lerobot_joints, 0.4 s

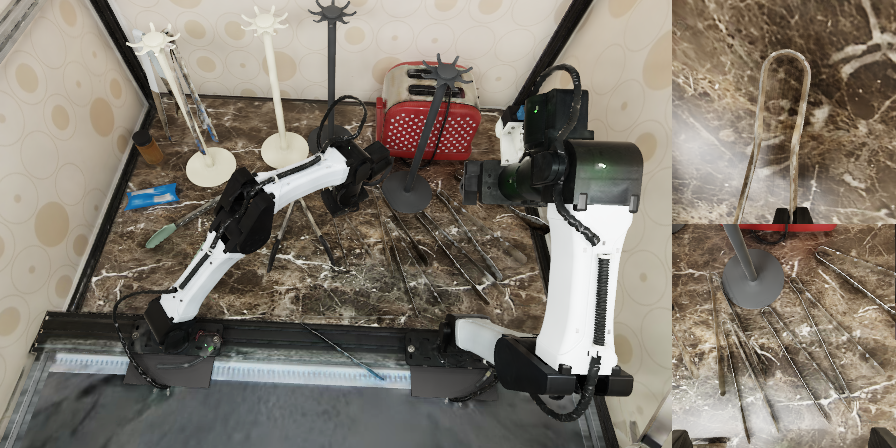R joints 1 68 102 -94 1 0, 212 -303 340, 49 1 -87, 2 -100 0, 91. L joints -49 143 128 -73 -10 -81, 341 -49 33, 14 8 -99, 52 -85 0, 3. Camera -158 -40 862, 48 0 -88, 4 -100 2
{"right_j1.pos": 1.1, "right_j2.pos": 68.1, "right_j3.pos": 102.2, "right_j4.pos": -94.3, "right_j5.pos": 0.7, "right_j6.pos": 0.2, "right_grip.pos": 100, "left_j1.pos": -49.3, "left_j2.pos": 143.1, "left_j3.pos": 128.3, "left_j4.pos": -73.1, "left_j5.pos": -9.6, "left_j6.pos": -80.5, "left_grip.pos": 3}

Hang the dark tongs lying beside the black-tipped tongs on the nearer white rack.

{"right_j1.pos": 1.1, "right_j2.pos": 68.1, "right_j3.pos": 102.2, "right_j4.pos": -94.3, "right_j5.pos": 0.7, "right_j6.pos": 0.2, "right_grip.pos": 100, "left_j1.pos": -47.8, "left_j2.pos": 125.7, "left_j3.pos": 116.2, "left_j4.pos": -71.2, "left_j5.pos": -13.4, "left_j6.pos": -72.6, "left_grip.pos": 0}
